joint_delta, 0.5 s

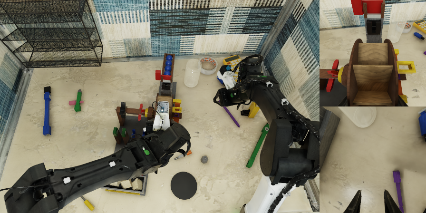R joints -7 114 86 -42 -22 -16, 456 -299 82, 36 32 -88, 27 -93 -24, 34. L joints -61 110 80 -17 -43 -35, 339 -66 146, 83 -11 -55, -14 -99 -2, 58. Camera 19 -46 827, 49 -2 -87, -5 -100 -1

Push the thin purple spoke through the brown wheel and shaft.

R505574603408601392501 L501484487499513503459
